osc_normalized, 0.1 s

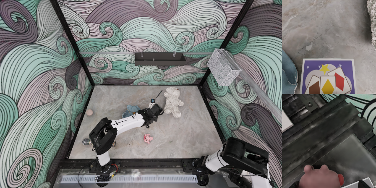R -49 -526 23, 48 -38 -79, -59 -80 3, 66. L 327 -11 124, 65 -17 -74, -24 -97 1, 55. Camera -120 74 881, 64 -1 -76, -1 -100 0

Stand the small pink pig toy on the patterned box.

[0.005, 0.001, -0.003, 0.005, -0.003, 0.001, -0.35, -0.022, -0.080, -0.011, 0.000, 0.001, -0.016, -0.03]
